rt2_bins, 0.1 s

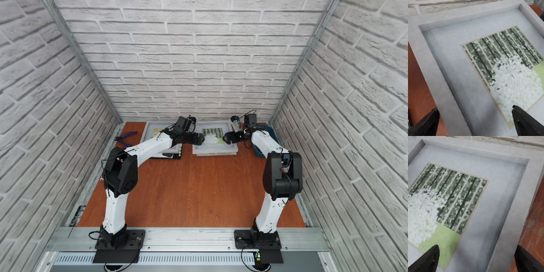R 496 -220 129, 51 45 -74, 46 -86 -21, 87. L 486 -22 128, 52 -45 -72, -41 -88 25, 83. Camera -45 -57 802, 63 -1 -78, 0 -100 1

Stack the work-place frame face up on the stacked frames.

0 134 125 126 128 127 127 22 134 124 126 127 126 128 32
